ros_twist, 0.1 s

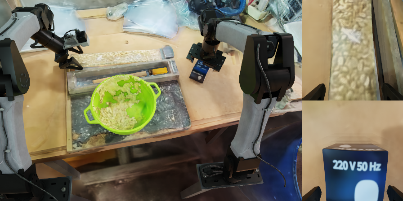R 433 -309 44, 19 -15 -97, -56 -83 2, 92. L 480 193 56, 0 -59 -81, -100 -3 2, 81. Camera -95 0 736, 47 -9 -88, -10 -99 5

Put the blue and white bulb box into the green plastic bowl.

right_twist: {linear: {x: 0.000, y: 0.000, z: 0.000}, angular: {x: 0.00, y: 0.00, z: 0.00}}
right_gripper: {position: 0.086}
left_twist: {linear: {x: 0.000, y: 0.000, z: 0.000}, angular: {x: 0.00, y: 0.00, z: 0.00}}
left_gripper: {position: 0.081}
